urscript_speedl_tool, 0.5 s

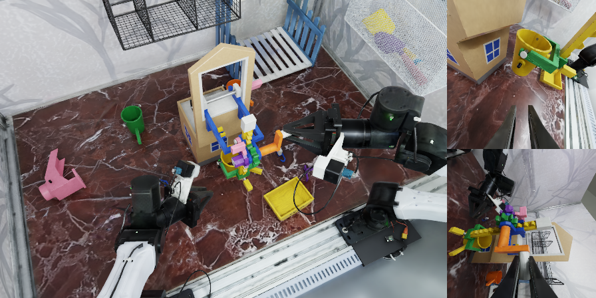R 132 537 360, -99 13 11, -10 -97 23, 15. L -45 753 323, 67 45 59, 74 -29 -60, 20. Camera 857, 0 86 51, 100 0 0

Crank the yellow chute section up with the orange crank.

speedl(in_tool([0.035, -0.046, -0.017, -0.06, 0.04, -0.03]), a=5) # right
rq_move(255) # right
speedl(in_tool([0.000, 0.000, 0.000, 0.00, 0.00, 0.00]), a=5) # left
rq_move(200) # left
